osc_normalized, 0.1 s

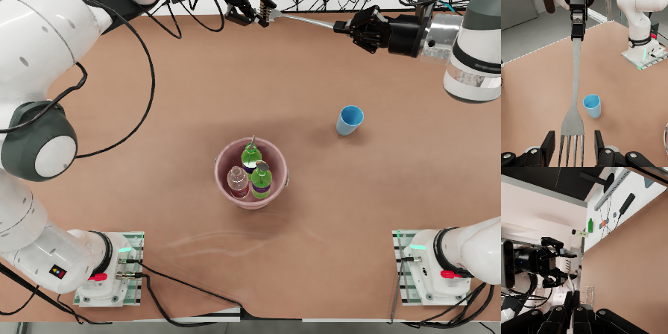R 461 -147 487, 46 84 -30, 6 -36 -93, 5. L 539 11 450, -19 -77 -61, -89 40 -22, 47. Camera -47 49 1027, 32 1 -95, -1 -100 -2

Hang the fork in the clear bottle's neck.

[0.000, 0.000, 0.000, 0.000, 0.000, 0.000, 1.00, 0.000, 0.000, 0.000, 0.000, 0.000, 0.000, -0.07]
